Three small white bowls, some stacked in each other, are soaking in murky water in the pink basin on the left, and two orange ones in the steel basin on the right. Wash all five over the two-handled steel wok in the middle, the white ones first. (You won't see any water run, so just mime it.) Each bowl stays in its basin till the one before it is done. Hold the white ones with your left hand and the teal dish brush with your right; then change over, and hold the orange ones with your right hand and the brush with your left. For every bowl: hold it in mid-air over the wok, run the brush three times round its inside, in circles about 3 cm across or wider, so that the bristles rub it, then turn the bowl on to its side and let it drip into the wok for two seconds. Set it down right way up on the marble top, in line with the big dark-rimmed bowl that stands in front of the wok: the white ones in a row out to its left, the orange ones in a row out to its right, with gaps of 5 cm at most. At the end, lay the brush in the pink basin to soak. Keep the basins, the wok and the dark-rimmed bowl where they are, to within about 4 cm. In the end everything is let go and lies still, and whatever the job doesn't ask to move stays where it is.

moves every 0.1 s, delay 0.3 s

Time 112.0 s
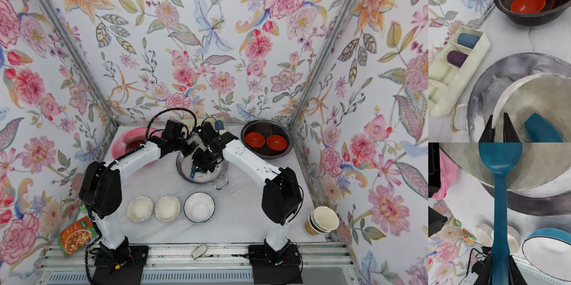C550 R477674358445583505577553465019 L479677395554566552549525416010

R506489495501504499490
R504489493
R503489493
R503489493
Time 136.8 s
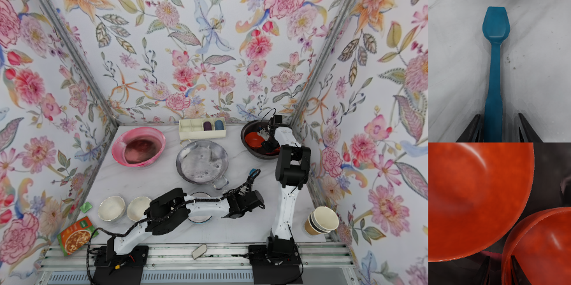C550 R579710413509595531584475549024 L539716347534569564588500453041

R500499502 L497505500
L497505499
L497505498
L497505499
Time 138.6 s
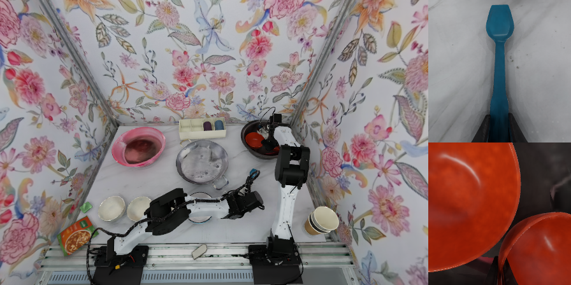C550 R579709416511593534584473548006 L538716347533568565589501454019

R500502498 L500470498
R500502498 L501456498
R499502498 L502459498
R499502498 L504446499500501496490
R499502498 L507433501502501493490
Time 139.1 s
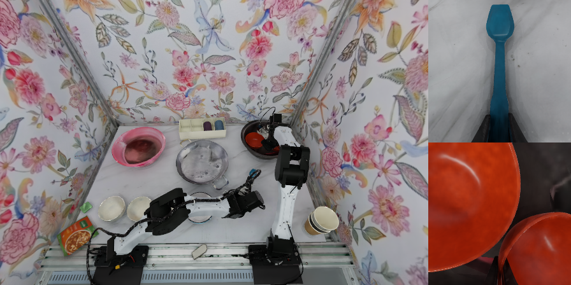C550 R579709416511593534584473548006 L537716347531570564589504454019

R499502498 L510420502503501491490
R499502498 L513424505504500488490
R499502498 L515430506505500486490
R499502498 L514442507505500486490
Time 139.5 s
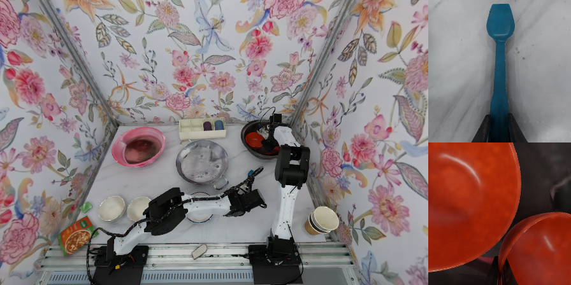C550 R579709416511593534583473548006 L534713345525575561588510453019

R499502499 L514450507505500487490
R499502498 L516451508506499486490
R499502499 L517450508506499486490
R500502498 L516451508506499486490
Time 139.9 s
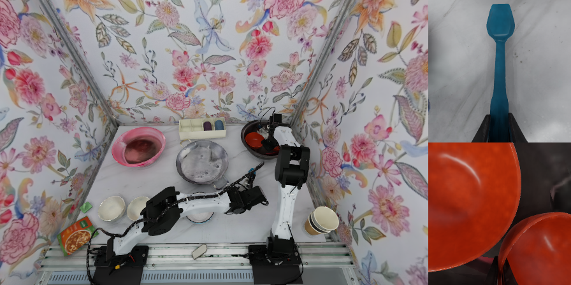C550 R579709416511593534583473548006 L534707345524576560587510452019

R500502498 L513458507506499488490
R500502498 L508474506504499492490
R497487498 L504492505503499497490
R496472498 L500505503
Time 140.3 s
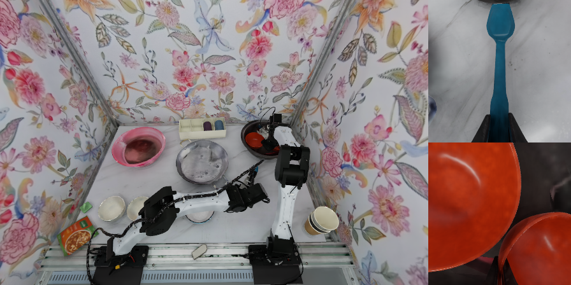C550 R579709416511593534583472548006 L536699345530573561588505452019

R495460498 L498509502
R496443501 L486490502499501503490
R496430507504500499494 L475470501497504504490
R494427508506494495494 L464451501495506504490
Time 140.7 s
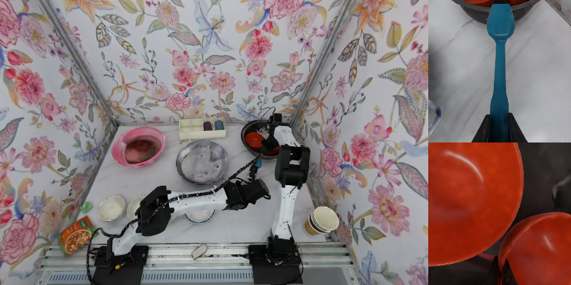C550 R578708414510594531583475549006 L539692346535569564588500453019

R491433506506487492494 L458436499493507503490
R488450500503484490494 L460443496492508503490
R488458498503482489494 L464460492491509505490
R489461499504483488494 L468474490490509506490
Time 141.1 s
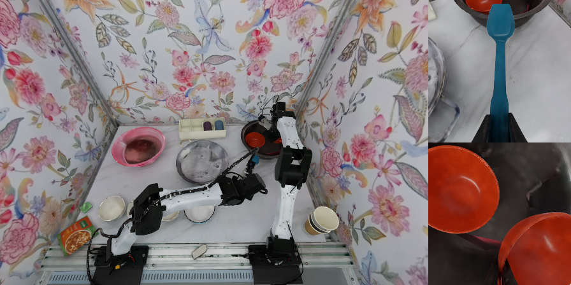C550 R577690417510593535582472550006 L533682348534570563588501452019

R494464501505488490494 L478490489491508506490
R491462500507488490494 L474490488491509506490
R487460499509486489494 L469486487491510505490
R482460496509484488494 L461481486490511505490
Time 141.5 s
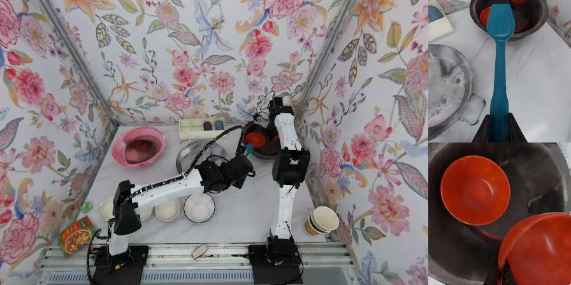C550 R572685415509594533570470565006 L522665350536572559586499448019

R486457500510488490494 L469486488492509504490
R484456502513488490494 L467495487491510504490
R483460499513487490494 L465505487490511505490
R479463495512486489494 L458508488490511505490
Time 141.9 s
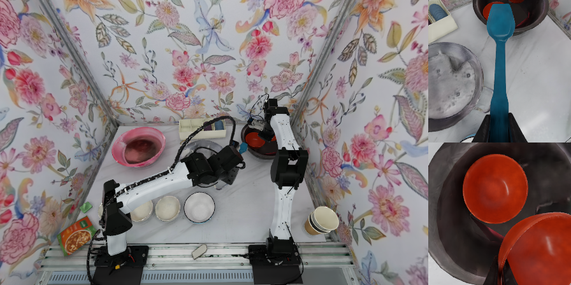C550 R567685412510595530558469575006 L513658349538575554583499444019

R475462497513484489494 L455505489491511504490
R474462500515484490494 L456503488492511502490
R475464499515484490494 L458505487491511502490
R485463503515489492494 L472509488492510502490
